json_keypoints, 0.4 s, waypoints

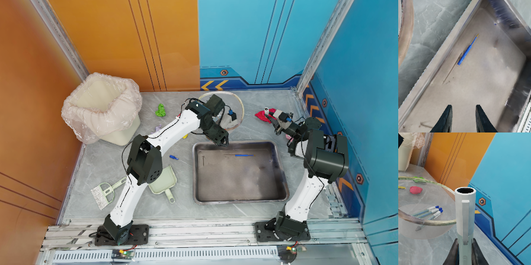R 448 -304 170, 69 72 1, 64 -62 46, 14. L 337 -107 124, -10 -52 -85, -77 -50 39, 28. Camera -120 -8 912, 55 1 -84, -2 -100 -2
{"right": {"points": [365.2, -390.7, 168.3, 437.6, -293.7, 162.2, 459.3, -315.0, 177.7]}, "left": {"points": [348.8, -44.7, 226.4, 318.9, -118.7, 133.6, 355.7, -94.6, 114.8]}}

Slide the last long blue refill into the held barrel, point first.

{"right": {"points": [361.2, -394.7, 152.8, 439.0, -302.9, 147.3, 452.1, -315.7, 155.3]}, "left": {"points": [344.3, -87.5, 201.0, 316.2, -159.4, 106.0, 362.4, -149.8, 97.2]}}
